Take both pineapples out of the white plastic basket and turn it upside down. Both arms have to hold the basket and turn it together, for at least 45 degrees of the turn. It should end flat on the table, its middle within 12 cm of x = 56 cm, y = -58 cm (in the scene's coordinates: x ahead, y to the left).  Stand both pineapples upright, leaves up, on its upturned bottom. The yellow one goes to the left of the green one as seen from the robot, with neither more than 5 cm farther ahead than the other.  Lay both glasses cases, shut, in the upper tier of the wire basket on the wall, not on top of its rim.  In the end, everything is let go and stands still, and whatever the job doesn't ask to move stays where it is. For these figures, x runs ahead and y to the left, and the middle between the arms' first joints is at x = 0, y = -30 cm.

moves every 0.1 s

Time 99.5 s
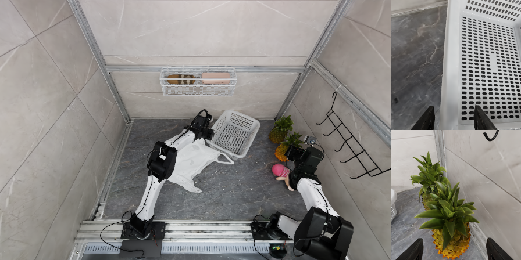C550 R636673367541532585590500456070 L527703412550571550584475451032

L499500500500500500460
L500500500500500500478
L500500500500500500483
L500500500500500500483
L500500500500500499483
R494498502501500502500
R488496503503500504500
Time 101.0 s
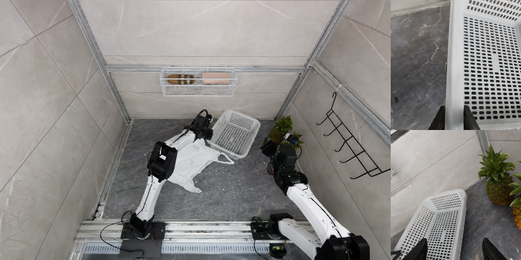C550 R595663369517524596582550473061 L527703411549571550585475453018

R443501478511506545500 L504455476496489498490
R445507474509506546500 L503449472496487497490
R454509474508506545500 L502449472496483495490
R460507477508506544500 L502449474496479493490
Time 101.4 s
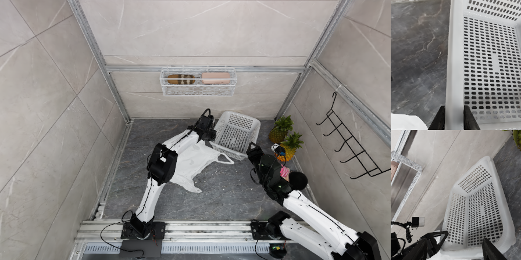C550 R572666360503522597555581480061 L529698403542576550590474465018

R472504487507506539500 L502451477497476491490
R479502496507506534500 L503452480497475491490
R487501506506506526500 L503453483498475491490
R490502511505504519500 L503451485499475491490
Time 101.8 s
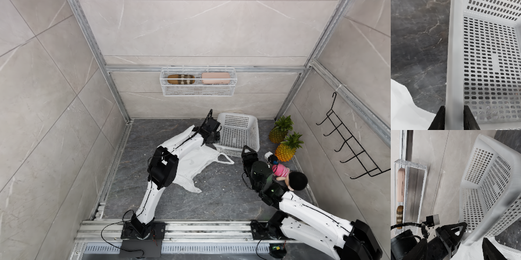C550 R564668358499519598528594482061 L532695396533579551594469487018

R496499513504504513500 L503448491502478490490
R499497513503503508500 L502447495503480490490
R500496510503502505500 L500451498504484491490
R500495507502501504500 L499454500505487493490
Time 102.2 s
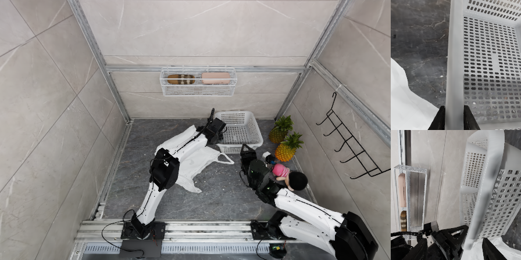C550 R563669361500517598522596483061 L534691393528580553594466502018

R499494504502500503500 L499459501506491494490
R499495503 L498464501506494495490
R499495503 L499466502506496496490
R499495503 L499466503506497496490
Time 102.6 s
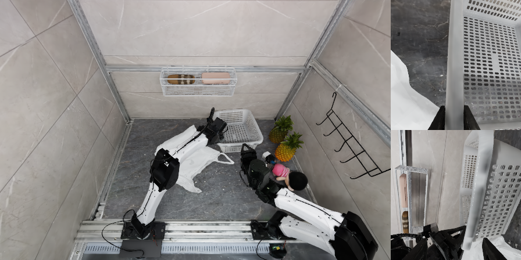C550 R563669361500517599520597484061 L533689393526580554593465508018

R499496503 L500465503507497496490
R499497502 L501467503507498496490
R499497502 L500472502506499496490
R499497501 L501477501505500497490
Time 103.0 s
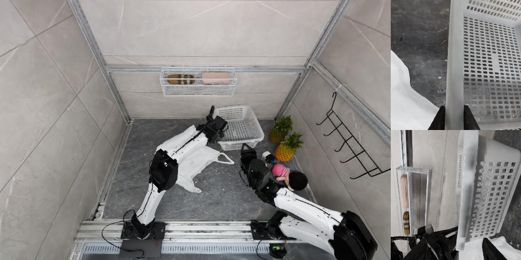C550 R563668362500516599519597484061 L533684393526577558592463508018

R499497501 L501485502503500497490
L501494502
L502502502
L501505501
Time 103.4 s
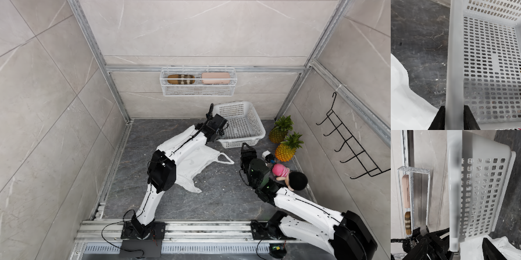C550 R563668362500516599519597485061 L533680393527575560592461508018

L501505501
L501505501
L501505501
L500505500
L500506500
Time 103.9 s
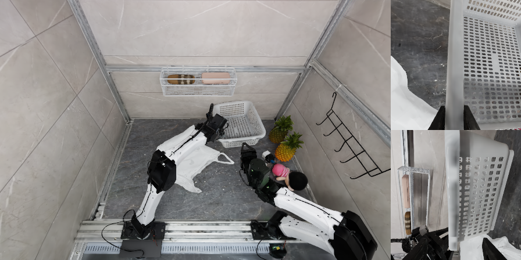C550 R563668362500516599519597485061 L533679394528575560591460507018

L500506500
L500506499
L500506499
L500506499
L499506500
L499506500
L499505500
L500504500
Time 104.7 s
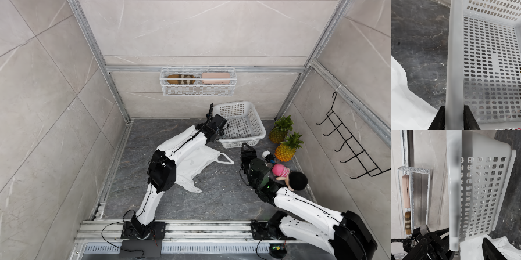C550 R563668362500516599519597485061 L534680393528575560591460507018

L500503500
L500503500
R501501506501500500500 L500503500
R501501513502501500500 L500502500
R502501525504501500490 L500502500
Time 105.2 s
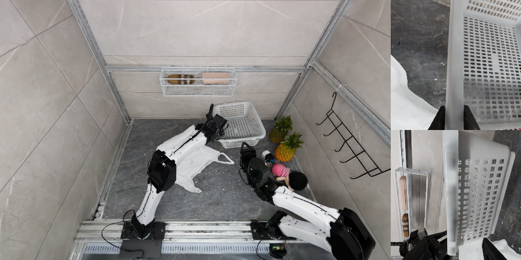C550 R563670364501516599519597484058 L534680393528575559591460507018

R500498534506500501490
R499493535507499501487
R497489532508498502491
R496486523507497502495
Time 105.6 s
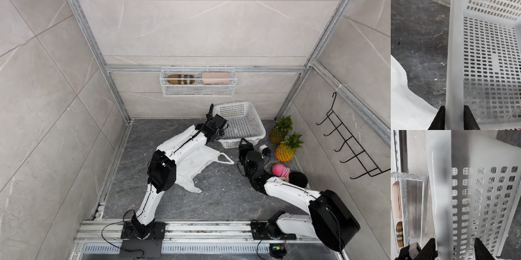C550 R564672375503515599519597485043 L534680393528575559591460507018

R496488517506497501500
R496491509504497500500
R497494504503498500500
R498496501
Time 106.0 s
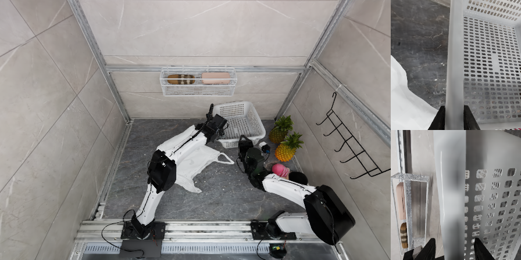C550 R564670378503512599518598488043 L534680394528575560591460507018

R499496501 L500502500
R499496501502499499460 L500502500
R499496501502499499460 L500502500
R499496501502499500480 L500503498
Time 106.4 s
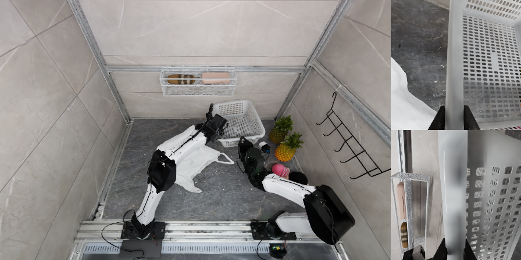C550 R564670378502512599518598488016 L533680394528574561591460508018

R499497500502499500485 L500503497
R499497500501499500485 L500504497
R499497500501499500485 L500504497
R499496498501499498490 L501504497498500500490
R500494497501499496490 L501505497498500498490
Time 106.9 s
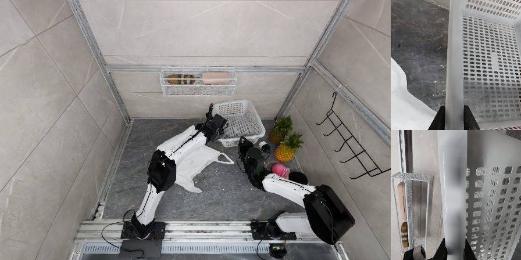C550 R564670379502511599518598489016 L533680394528574561591459508018

R500490496500498490490 L505506496498500492490
R501486496500498484490 L508508495498499486490
R501479496500497479490 L512505493498498481490
R501469497501496476490 L513496494500497478490
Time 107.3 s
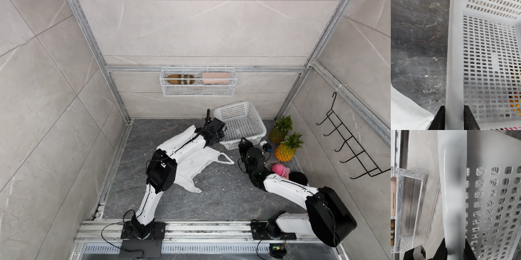C550 R566671378503516599533593484016 L537686393538573557584447511018

R501460499503495473490 L517488495501496474490
R501457499503494471490 L520485496502496472490
R502457498502494470490 L525485496502496470490
R503458497502494469490 L529484495501496470490
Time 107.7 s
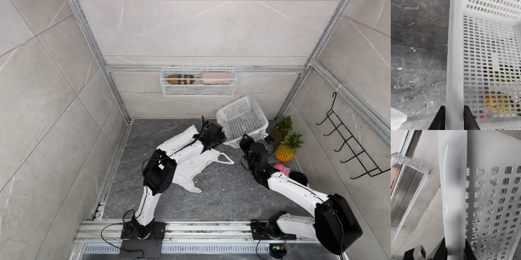C550 R567664378503516599555582485016 L542687392552562558568428515018

R504459496501493469490 L532482494501495470490
R504459496501493469490 L534481494501495470490
R504464496500493469490 L535483494501495470490
R504470495499493470490 L537486493500495471490
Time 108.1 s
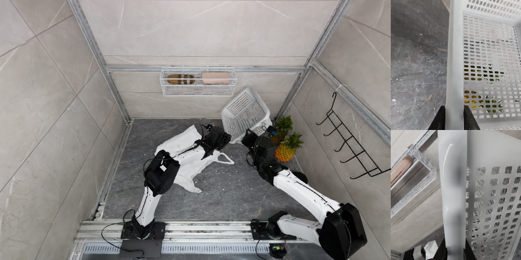C550 R569653379502516599580559489016 L552682391566543562540410519018

R505478495499494473490 L537491494500496473490
R504483494498494475490 L535493493499496476490
R502486494499495480490 L528494494500497480490
R500487494499495483490 L522492495501496484490
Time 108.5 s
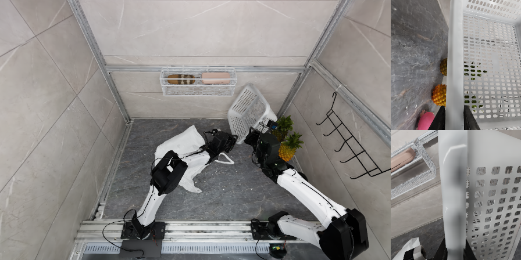C550 R572650378503518598591540490016 L562682389573529563518404523018

R497490495500495489490 L514492497502497489490
R496492495500496493490 L508493498502498494490
R496493496500497496490 L504494498502498497540
R496494496500497498490 L503494498502498498540
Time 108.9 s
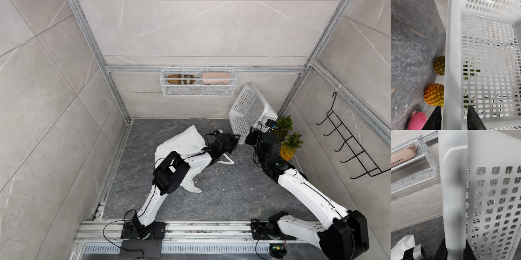C550 R572650378502519598594533492016 L564681389574524563512403522041

R496494496 L502495499502499499535
R498489496 L500498500501498500507
R500486497504500501490 L498500502
R500485498504501502490 L498500502
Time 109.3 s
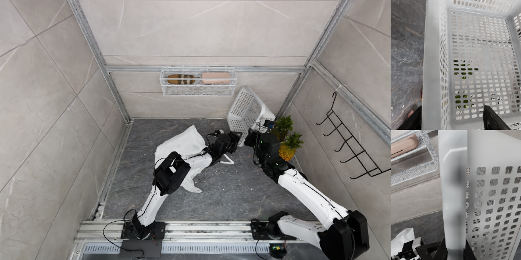C550 R571651377499521598595531494016 L565680388573522565511403521061

R501486498504501502490
R501488499503501502490
R502494499 L494499494
R502498500 L489497489
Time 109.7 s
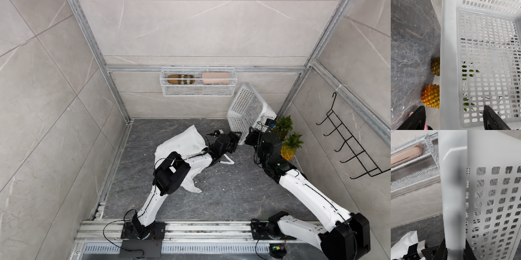C550 R571647377499518598595532495016 L564682388572523565511403522061

R503500501500501500490 L475493477
R503500501500501499490 L465480468501500501500
R504501500500500495490 L459462466506499506500
R507499501500500491490 L458458468508498513500
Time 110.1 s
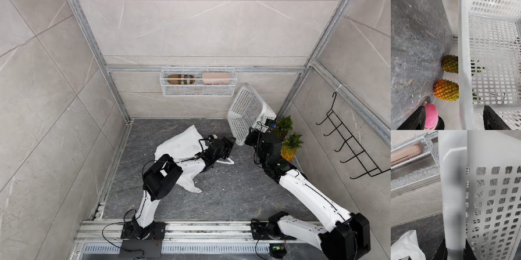C550 R571648377499519598595531495016 L555683380571528565516404524062

R512505500498498484490 L459463475510497525500
R516511500496496478490 L459476480510496536500
R521521500493494470490 L458490483509494545500
R521533499490491464490 L456496485508493550500
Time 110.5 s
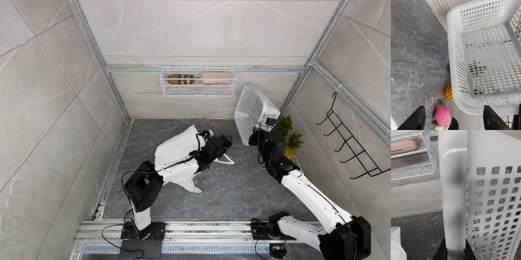C550 R575648377502519598599515495016 L545669374561535571537408513062

R519545499489487458490 L454493485508493552500
R517557498487485454490 L450488485509493552500
R515558499488482452490 L448486486511499550500
R513551501491479451490 L447486486512505547500
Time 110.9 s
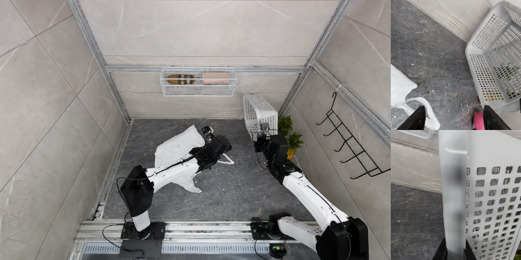C550 R585661377503530595595470507016 L534665369536551578577436505062

R510543505494476451490 L447486487513516542500
R508539508497474452490 L451484488513525538500
R504538509499473452490 L454486488512532535500
R502537509500472452490 L458488490511537534500
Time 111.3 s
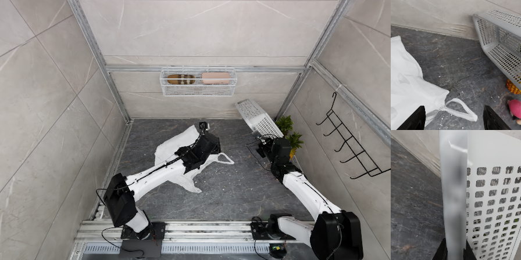C550 R590670378499535594573436524016 L523659366535551578591463484062

R499534508501472453490 L466492487510538531500
R498531508503473455490 L472495484508539529500
R497527506504475459490 L481500483505533524500
R497525505505478462490 L487502484503527519500
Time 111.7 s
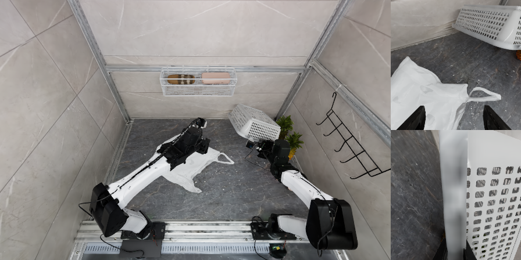C550 R591679381493537592526411538016 L512655365545555570586493450062

R497521503505481468490 L493503486501519512500
R497519502504484474490 L496500489500512507500
R497514501503489483490 L496496491500507503500
R497512499501492491490 L496494493500504501500
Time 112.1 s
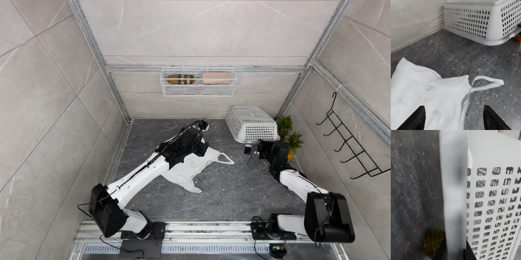C550 R591682383491536593500407536016 L512657364548558565580500441062

R497511498500495496490 L495493495
R497513497499496499490 L495492495
R498514497498497500490 L495492496
R498514496498497501490 L497493498
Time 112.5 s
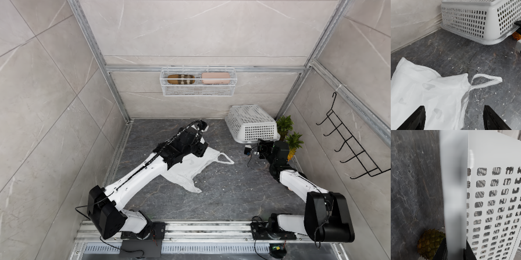C550 R591682383490535593494406535016 L511656362550559564579500439062

R498513497498497502490 L499496500
R498509498
R498503499
R499498500
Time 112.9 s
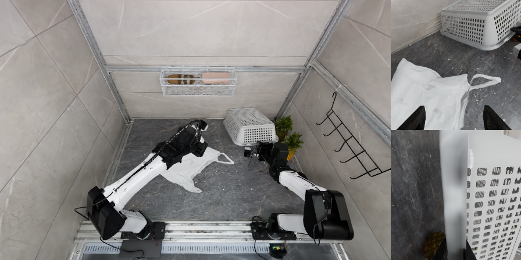C550 R591685382487537592495407537016 L510655362550558564579500439062

R500497500
hold
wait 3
R501504500
R500507499
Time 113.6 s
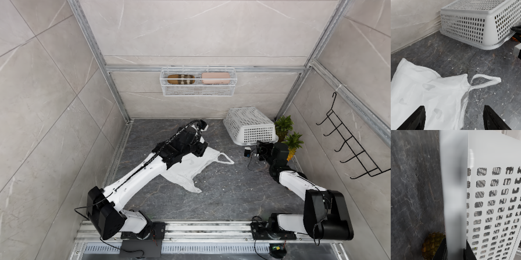C550 R591685382487536592495407536016 L510655362550558564579500439062

R500517499
R500525499
R501533499498501500490
R501535498
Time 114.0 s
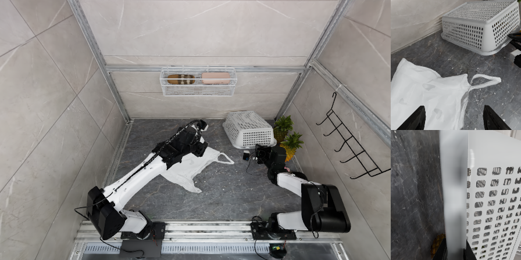C550 R591692381487537592495407537016 L510655362550558564579500439062

R501533497499501499490
R502541493496501499490
R502547491492501498490
R502553488488501498490
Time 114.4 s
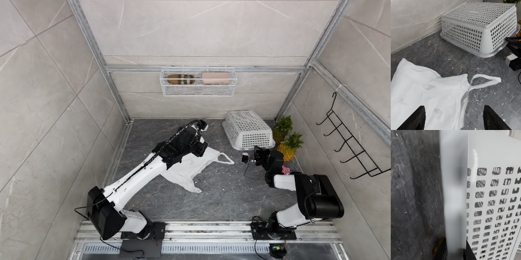C550 R590697382487531594496405530016 L510655362550558564579500439062

R503558486484501498490
R503563483480501497490
R503566481476501497490
R503570479474501497490
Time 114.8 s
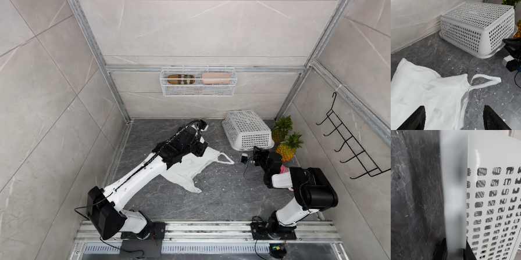C550 R590700383486528595496404528016 L510655362550558564579500439062

R503573477472501497490
R503576476470501497490
R503575475469501497490
R502574475469501497490
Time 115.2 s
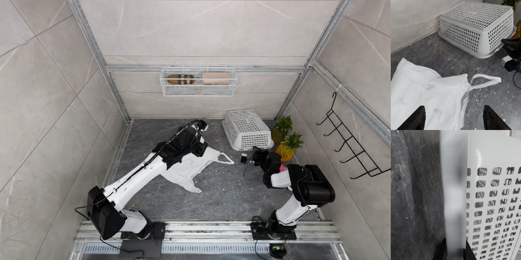C550 R590701384486527595495404527016 L510655362550559564579500439062

R502573474469501497514
R503573472469501497512
R503570472470501497510
R503549478479501497500
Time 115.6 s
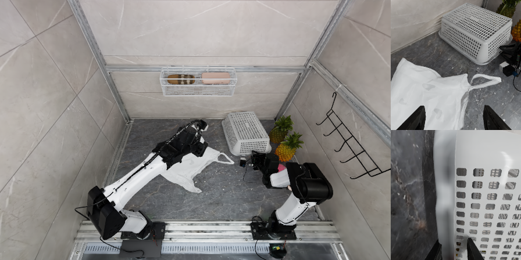C550 R590712381486542590494409541027 L510655362550559564579500439062

R503536483484501497500
R503532485486501498500
R503529482486501498500
R503522481488501499500
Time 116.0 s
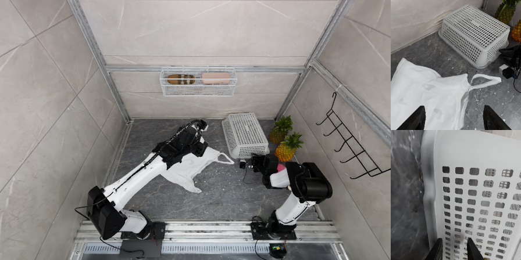C550 R591716379487548587493412547027 L510655362550559564579500439062

R504516476489501499500
R505510472489501499500
R508500472490500499500
R509495472489500499500
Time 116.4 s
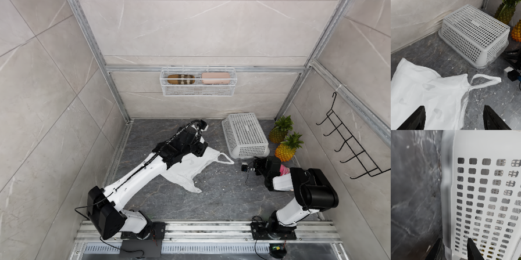C550 R594715373490552585492415551027 L510655362550559564579500439062

R512486474488499500500
R511481475485498501500
R508485479485497502500
R503489483486496502500
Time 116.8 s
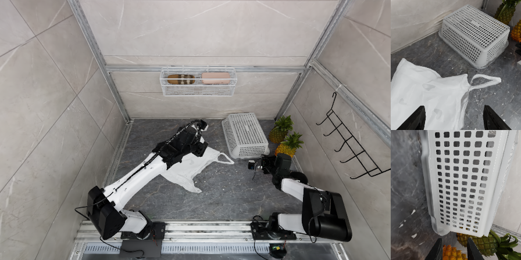C550 R600703370494554584492416553027 L510655362550558564579500439062

R498503483486498505500
R497509484488500507500
R500502489492506511500
R504492493496511515500
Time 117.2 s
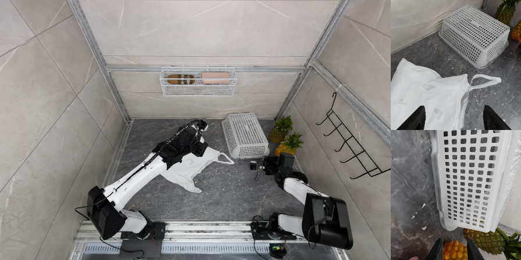C550 R601704367493560580495420559027 L510655362550558564579500439062

R510480496500518520500
R515473497502523524500
R520469497503528528500
R522469496503531531500
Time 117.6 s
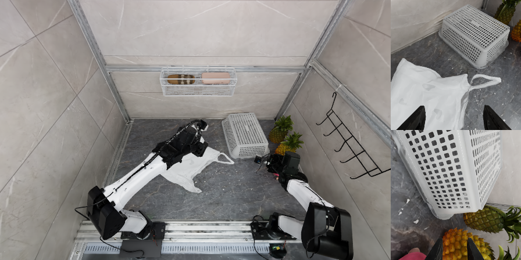C550 R607695367500554584525418552027 L510655362550558564579500439062

R523470494504532533540
R523472492505532535540
R523473489507532536540
R523473489509531536527
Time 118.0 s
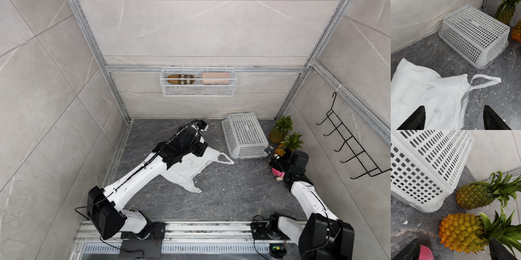C550 R615686365512547587562428531083 L510655362550558564579500439062

R522472488511531536517
R522471488512530536500
R521471486514529536500
R521472485515529536500
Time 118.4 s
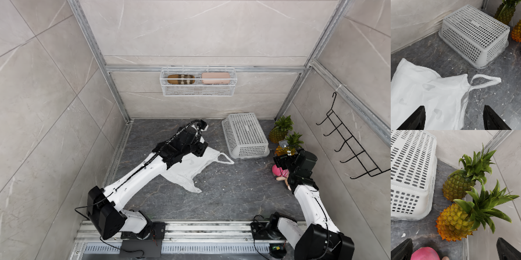C550 R622677362524540589586449500093 L510655362550558564579500439062

R520475485516528535500
R520477485517526535500
R520482490516523531500
R519486493515521528500
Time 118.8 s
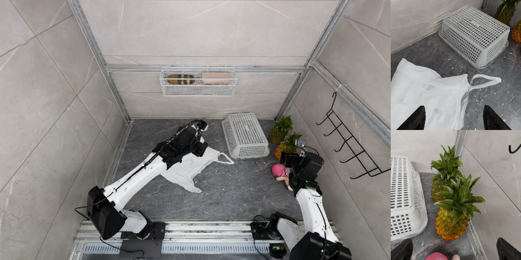C550 R628672359535535587593479471093 L510655362550558564579500439062

R515490499512516522500
R514490503511513517500
R512492506508509511500
R510493507506506507500
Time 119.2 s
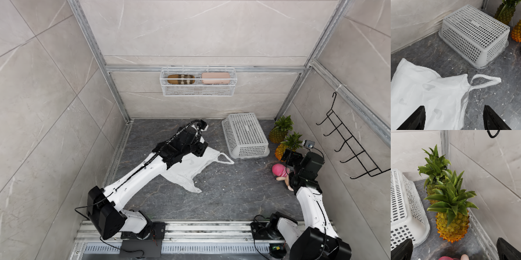C550 R632673359540535585591496459093 L510655362550558564579500439062

R506490506505503503500
R504488504504502502500
R502487502504502501500
R502488501503502501500
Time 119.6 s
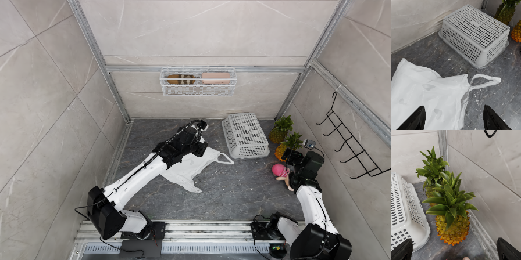C550 R633673360540534585591498458093 L510655362550558564579500439062

R502489501503501501500
R502490501
R501492501
R500495500
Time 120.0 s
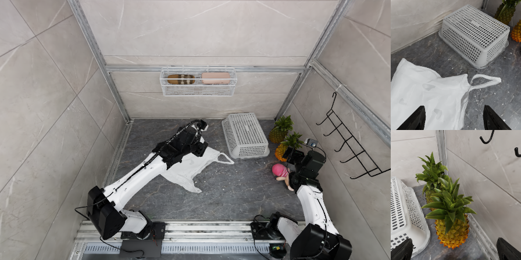C550 R633670360541532585590499457093 L510655362550558564579500439062

hold
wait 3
R501505506
R503510512
R509519527499499500495
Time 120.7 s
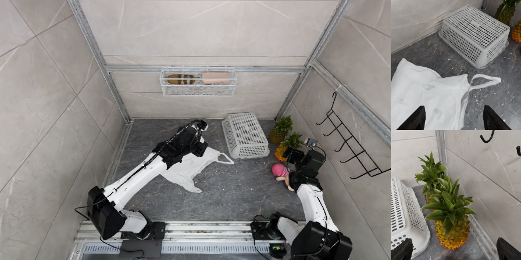C550 R634672362541533585590500457092 L510655362550558564579500439062

R513524539500499499495
R516522546502499498483
R517516548505499497485
R515506544507499496483
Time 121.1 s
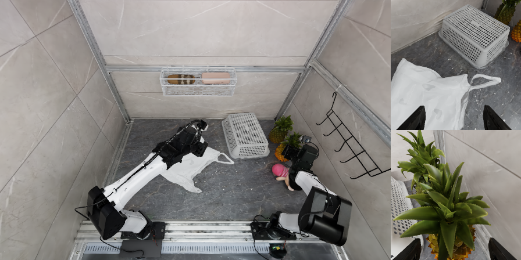C550 R640684375540539583590500457072 L510655362550558564579500439062

R514501541507499496490
R509498530506499497495
R505498522505499497500
R500499512503499498500
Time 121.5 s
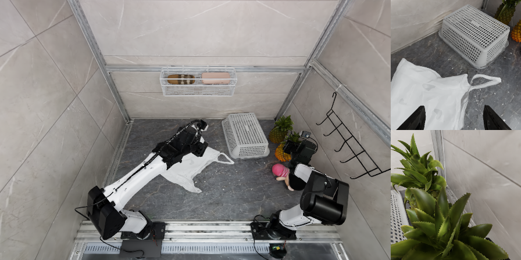C550 R644685383541534585590500457065 L510655362550558564579500439062

R498501507
R496502505
R496503505
R496504504
